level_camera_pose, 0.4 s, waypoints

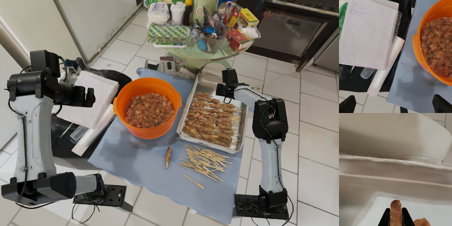R 318 832 679, 11 77 62, 98 0 -17, 15. L -322 546 404, 0 88 48, 100 3 -6, 95. Camera 853, 1 85 53, 100 -1 0
R579708420511577562598500483015 L419637351500588548600503494095

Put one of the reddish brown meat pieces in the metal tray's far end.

R580709419511578561599499483010
